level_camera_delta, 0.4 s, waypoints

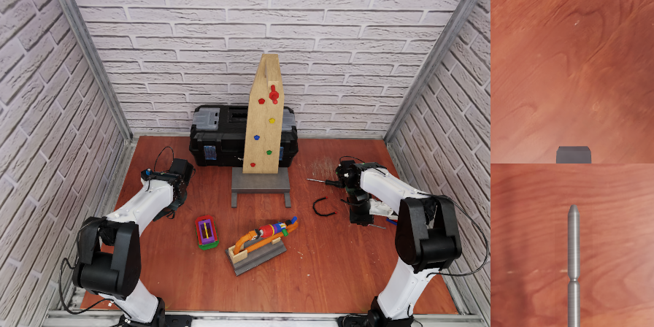R 405 821 419, 41 90 -11, -25 0 -97, 11. L -276 785 446, -52 82 24, 68 22 70, 54. Camera 887, 1 78 63, 100 -1 0

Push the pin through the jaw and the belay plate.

R500500500500500500490 L553506487465520474490
